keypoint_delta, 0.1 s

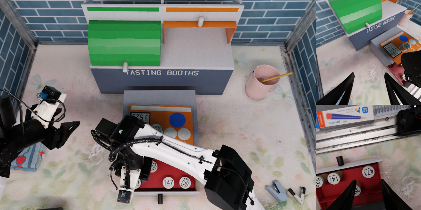R -78 770 139, -6 94 -33, -98 0 18, 54. L -252 606 269, 44 64 63, 81 0 -58, 66. Camera 867, -1 89 45, 100 1 0

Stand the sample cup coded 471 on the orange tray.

R500502500491502501500500501 L499501500505501497497502502
